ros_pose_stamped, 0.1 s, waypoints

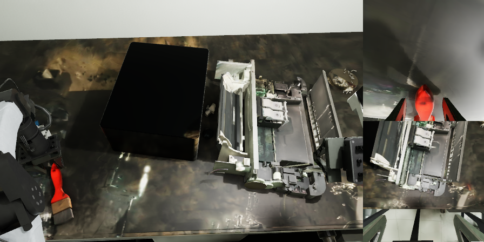R 275 -275 302, 48 0 -88, 0 -100 0, 92. L 398 396 20, -23 -9 -97, 39 -92 0, 48. Camera 100 24 699, 55 -2 -83, -4 -100 0
right_pose: {position: {x: 0.2752, y: -0.2750, z: 0.3021}, orientation: {x: 0.969, y: 0.000, z: 0.249, w: 0.001}}
right_gripper: {position: 0.0922}
left_pose: {position: {x: 0.3982, y: 0.3957, z: 0.0199}, orientation: {x: 0.973, y: 0.197, z: -0.121, w: 0.024}}
left_gripper: {position: 0.0484}

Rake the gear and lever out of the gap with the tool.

right_pose: {position: {x: 0.2752, y: -0.2750, z: 0.3021}, orientation: {x: 0.968, y: 0.000, z: 0.249, w: 0.001}}
left_pose: {position: {x: 0.3938, y: 0.3930, z: 0.0142}, orientation: {x: 0.973, y: 0.194, z: -0.126, w: 0.026}}
left_gripper: {position: 0.0476}
